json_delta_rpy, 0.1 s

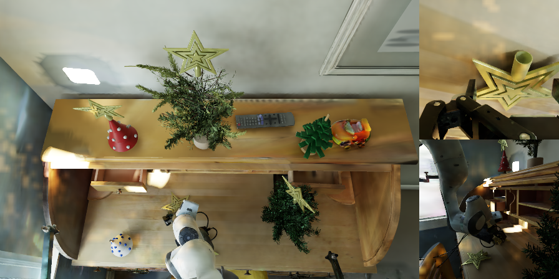R 562 312 9, 43 31 -85, -59 81 0, 83. Camera 295 53 1413, 40 12 -91, 20 -98 -4

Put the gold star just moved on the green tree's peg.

{"arm": {"position": {"x": 0.0, "y": -0.1, "z": 0.4}}}
